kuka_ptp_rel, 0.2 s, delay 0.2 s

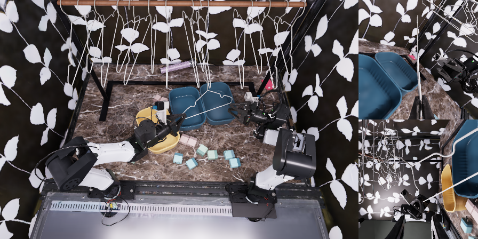R joints -13 89 29 67 -84 97, 312 -204 215, 33 94 1, -2 2 -100, 35. L joints -47 77 25 51 1 -34, 269 5 215, 66 -75 -5, -60 -57 57, 4. Camera -170 9 961, 49 1 -87, 3 -100 0

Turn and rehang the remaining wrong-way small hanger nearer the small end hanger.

R: PTP_REL {A1 0.00, A2 0.29, A3 0.20, A4 0.31, A5 -0.31, A6 0.16}
R: GRIP(35.6)
L: PTP_REL {A1 -6.26, A2 4.86, A3 6.94, A4 0.58, A5 -12.65, A6 10.17}
L: GRIP(0.0)
